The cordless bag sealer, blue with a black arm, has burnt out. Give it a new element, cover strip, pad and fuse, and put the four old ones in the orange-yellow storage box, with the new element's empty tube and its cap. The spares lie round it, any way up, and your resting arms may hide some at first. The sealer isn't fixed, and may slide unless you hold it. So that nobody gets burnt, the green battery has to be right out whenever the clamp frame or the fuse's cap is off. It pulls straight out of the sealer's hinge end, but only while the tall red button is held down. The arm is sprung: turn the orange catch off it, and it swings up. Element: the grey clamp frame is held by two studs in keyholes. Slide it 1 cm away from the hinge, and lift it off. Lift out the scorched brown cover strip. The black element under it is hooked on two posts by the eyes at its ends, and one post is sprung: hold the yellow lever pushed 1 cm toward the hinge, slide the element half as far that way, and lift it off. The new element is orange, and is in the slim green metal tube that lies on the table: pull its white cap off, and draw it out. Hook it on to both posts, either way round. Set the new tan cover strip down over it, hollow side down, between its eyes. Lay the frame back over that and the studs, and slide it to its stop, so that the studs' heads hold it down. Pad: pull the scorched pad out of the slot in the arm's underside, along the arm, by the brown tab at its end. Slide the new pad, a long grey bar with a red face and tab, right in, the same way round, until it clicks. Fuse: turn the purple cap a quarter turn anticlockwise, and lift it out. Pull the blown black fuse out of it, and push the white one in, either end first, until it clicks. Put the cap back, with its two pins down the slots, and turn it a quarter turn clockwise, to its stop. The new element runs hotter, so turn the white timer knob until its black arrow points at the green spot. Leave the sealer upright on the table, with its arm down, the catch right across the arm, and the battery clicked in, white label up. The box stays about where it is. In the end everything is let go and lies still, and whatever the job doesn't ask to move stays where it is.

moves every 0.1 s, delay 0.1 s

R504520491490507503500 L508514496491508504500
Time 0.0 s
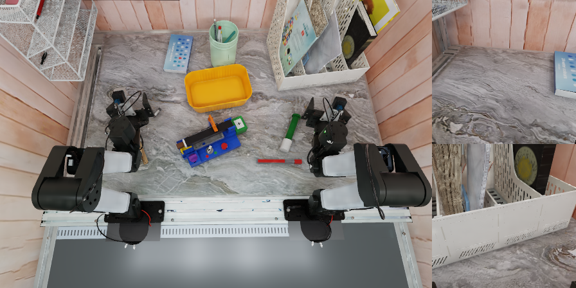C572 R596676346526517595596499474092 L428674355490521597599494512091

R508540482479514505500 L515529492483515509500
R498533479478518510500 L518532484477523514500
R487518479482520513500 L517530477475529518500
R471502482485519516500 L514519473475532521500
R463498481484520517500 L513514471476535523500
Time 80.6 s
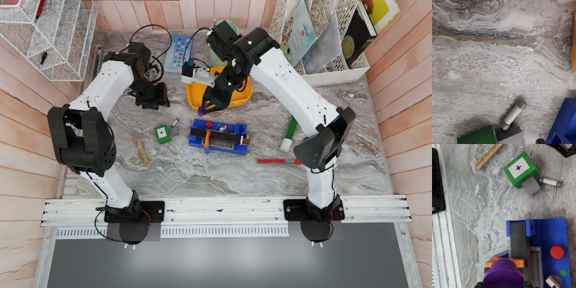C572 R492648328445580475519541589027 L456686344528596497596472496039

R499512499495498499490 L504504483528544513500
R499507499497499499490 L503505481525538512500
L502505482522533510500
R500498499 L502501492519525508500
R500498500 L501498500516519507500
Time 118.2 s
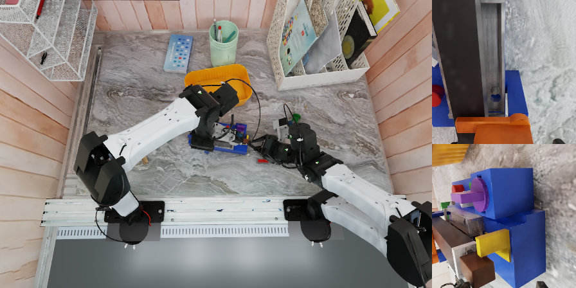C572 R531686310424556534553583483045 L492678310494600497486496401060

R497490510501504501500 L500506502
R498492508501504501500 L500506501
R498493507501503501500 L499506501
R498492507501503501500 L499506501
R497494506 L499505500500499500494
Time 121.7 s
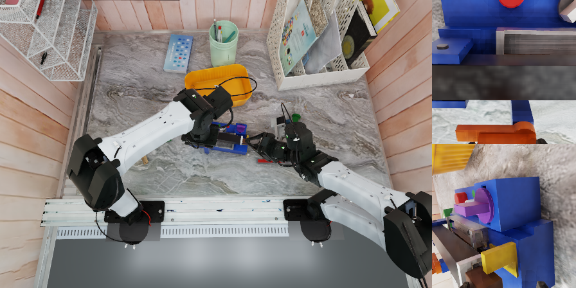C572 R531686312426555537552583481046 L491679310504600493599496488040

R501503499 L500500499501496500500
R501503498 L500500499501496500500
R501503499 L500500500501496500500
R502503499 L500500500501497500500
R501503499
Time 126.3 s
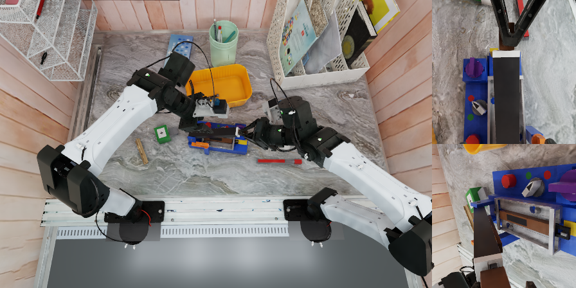C572 R523664313424561524558580484031 L500659316559580485483494402051

R490479509508498507500
R490479509508498507500
R490479509508498507500
R491480509508498506500
R492482509507498506500
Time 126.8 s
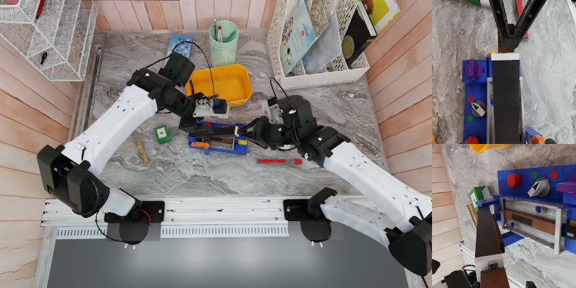C572 R522662313423559524557581486031 L500658316559579485483494402051

R494487508506499504500
R496492505504500503500
R499496504503501501500
R500499502
hold
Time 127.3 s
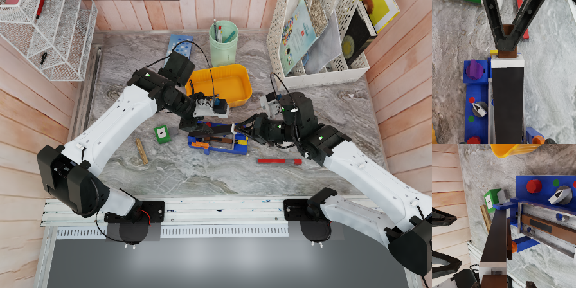C572 R520659315420554526554584491031 L500658316559579485483494402051

R502501500
R502502500
R502502499
R502502499
R502502499
R502502499
R501502499
R501501499
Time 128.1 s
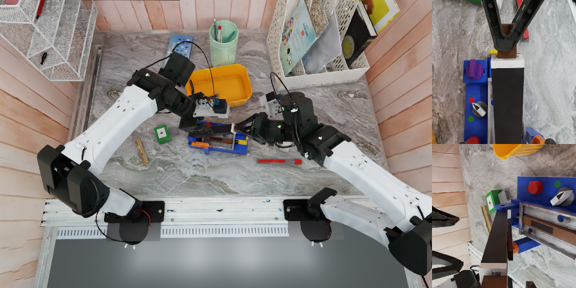C572 R520659315420554526554584491031 L500659316559579485483494402051

hold
hold
hold
hold
hold
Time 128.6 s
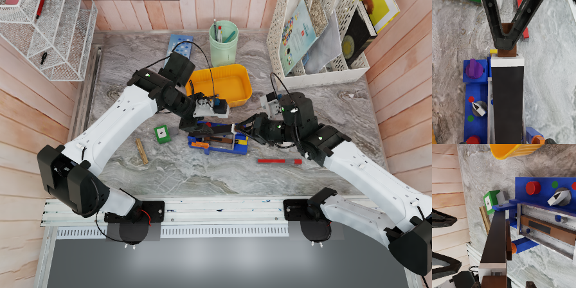C572 R520659315421555526554583491031 L500659316559580485484494402051

L506504502501499499500
L512508503502499498500
L514513501502498498500
L516514499
R499499499499499500493 L513513499501499499500
R498498498499498500493 L512509500
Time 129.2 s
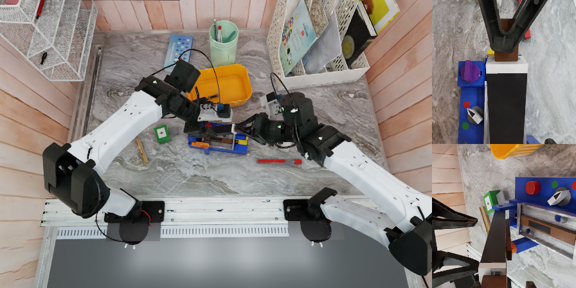C572 R520659315421555526554583491028 L503665315559580485485493401051

R498496498499497500491 L510505502
R497495497499496499494 L508506501
R497496498500497500487 L506503502501499499493
R497499498500497499488 L504501502501499499493
R497502499500497499489 L503500502501499499493
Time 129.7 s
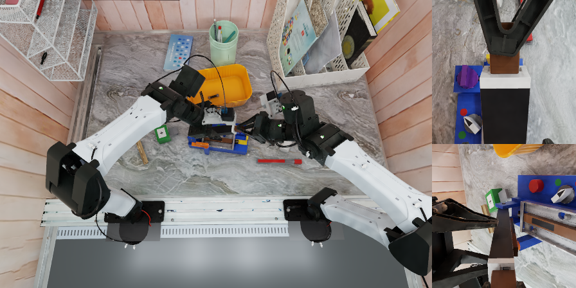C572 R520657315420555525555583491017 L505667315560579487486494401045

R498502499500497499493 L503500501
R498502499500497500493 L502499501
R498502499500498500493 L502498501
R498502499 L502498501
R498502499 L502498500
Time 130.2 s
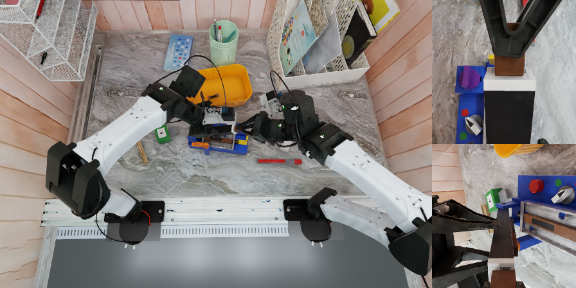C572 R520657315420555525555583491017 L505667315560579487487494401042

R498502499 L501499500500501500493
R498502499 L500499501500500500493
R498503498 L500499501500500500486
R499502498 L500499501500500500486
R499502498 L500499501500500500486
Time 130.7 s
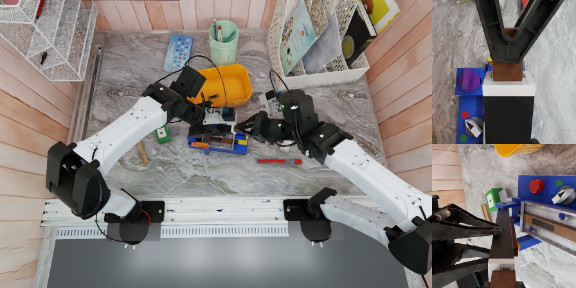C572 R520657315420555525555583492017 L506667315560579487486494401026

R499502498 L500499501500500500486
R499502498 L500499501500500500493
R499502498 L500499501500500500493
R503501498 L500499501500500500493
R506499497498499499490
